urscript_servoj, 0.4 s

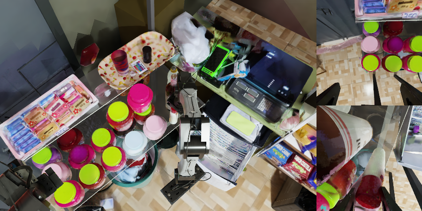R joints -39 98 70 -52 -9 39, 281 -383 175, 23 2 -97, -95 -22 -23, 39. L joints 13 77 99 -84 6 11, 276 236 407, 49 1 -87, 1 -100 -1, 92. Camera -69 16 1231, 35 -29 -89, -64 -77 0
servoj([-0.6787, 1.7070, 1.2150, -0.9132, -0.1571, 0.6771]) # right
rq_move(147) # right
servoj([0.2265, 1.3396, 1.7279, -1.4599, 0.1042, 0.1965]) # left
rq_move(0) # left

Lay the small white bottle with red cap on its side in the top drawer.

servoj([-0.6814, 1.7058, 1.2076, -0.9133, -0.1639, 0.6756]) # right
rq_move(98) # right
